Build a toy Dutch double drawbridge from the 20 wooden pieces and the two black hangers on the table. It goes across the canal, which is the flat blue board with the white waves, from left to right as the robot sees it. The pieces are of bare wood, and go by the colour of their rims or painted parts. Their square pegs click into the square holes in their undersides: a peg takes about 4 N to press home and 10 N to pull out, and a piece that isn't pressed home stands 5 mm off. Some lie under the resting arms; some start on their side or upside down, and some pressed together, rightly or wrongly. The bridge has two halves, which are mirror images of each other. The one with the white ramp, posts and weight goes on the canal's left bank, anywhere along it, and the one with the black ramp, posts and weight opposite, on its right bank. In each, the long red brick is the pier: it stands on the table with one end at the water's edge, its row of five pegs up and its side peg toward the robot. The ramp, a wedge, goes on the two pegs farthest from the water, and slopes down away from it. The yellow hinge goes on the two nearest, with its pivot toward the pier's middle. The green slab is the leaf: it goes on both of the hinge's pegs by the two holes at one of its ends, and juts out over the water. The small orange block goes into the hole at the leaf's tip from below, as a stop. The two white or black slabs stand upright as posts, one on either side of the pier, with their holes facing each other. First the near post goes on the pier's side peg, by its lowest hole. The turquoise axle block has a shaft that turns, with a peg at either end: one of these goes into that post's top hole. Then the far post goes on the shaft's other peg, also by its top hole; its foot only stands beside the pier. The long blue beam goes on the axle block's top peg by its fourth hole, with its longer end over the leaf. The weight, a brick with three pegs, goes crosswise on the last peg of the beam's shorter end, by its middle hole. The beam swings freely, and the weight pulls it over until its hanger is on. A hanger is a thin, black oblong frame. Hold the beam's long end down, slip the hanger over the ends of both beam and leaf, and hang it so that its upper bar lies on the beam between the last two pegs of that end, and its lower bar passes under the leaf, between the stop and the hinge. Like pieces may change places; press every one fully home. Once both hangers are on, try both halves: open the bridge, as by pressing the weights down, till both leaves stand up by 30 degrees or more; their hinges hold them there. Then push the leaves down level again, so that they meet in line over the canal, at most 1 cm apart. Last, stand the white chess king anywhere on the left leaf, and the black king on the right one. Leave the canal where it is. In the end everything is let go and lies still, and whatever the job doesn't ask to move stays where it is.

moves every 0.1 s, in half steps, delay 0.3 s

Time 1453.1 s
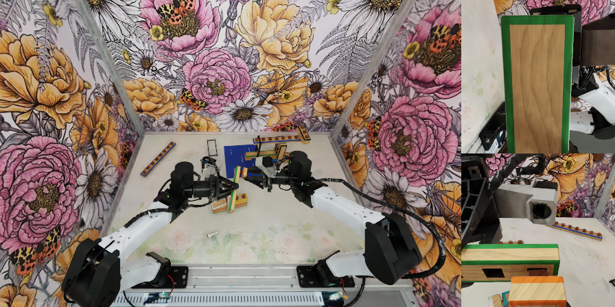C550 R516656353403515517515487598031 L509656339598514512516402485031

L496498501
L494500503
L494500503
L496498501
L496500501
L494498503
L494500503
L496500501
L496500501
L496498501
L494500503
L494500503
L494500503
L496500501
L496498501
L496498501
L494500503
L494500503
L494500503
L496500501
R497500500 L496498501
R493500501 L496500501
R490500501 L496498501
R489498503 L496500501
R489498503
R489498503
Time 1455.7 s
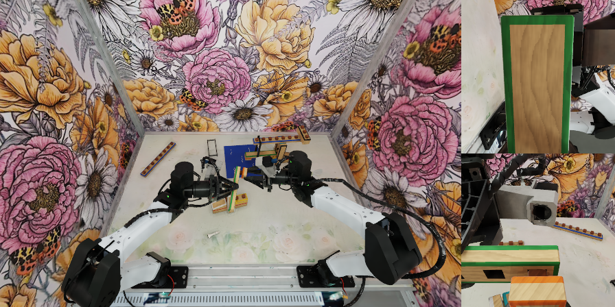C550 R516656353403515517516487598031 L509656339598514512516402485031

R489498503
R487498504
R487498504
R489498503
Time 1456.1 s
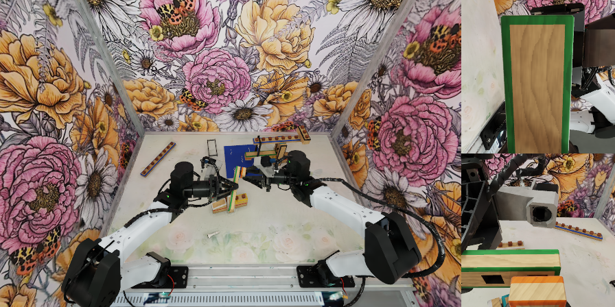C550 R515656353403516518516487598031 L509656339598514512516403484031

R490498501
R489498500
R489498500
R490498501
